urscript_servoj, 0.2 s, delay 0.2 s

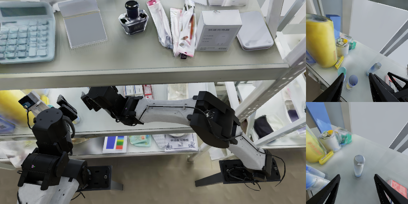R joints 68 136 103 7 25 11, 314 268 134, 70 60 -39, 65 -76 -1, 79. L joints -11 17 22 -29 -34 -28, 217 366 205, 85 41 -33, 49 -84 22, 58. Camera -66 55 763, 44 -2 -90, -5 -100 0
servoj([1.1828, 2.3702, 1.8035, 0.1229, 0.4362, 0.1992]) # right
rq_move(43) # right
servoj([-0.1841, 0.2880, 0.3901, -0.5060, -0.5874, -0.4801]) # left
rq_move(99) # left

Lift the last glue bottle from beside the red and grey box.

servoj([1.1433, 2.5592, 2.0425, 0.0670, 0.4019, 0.1805]) # right
rq_move(44) # right
rq_move(98) # left
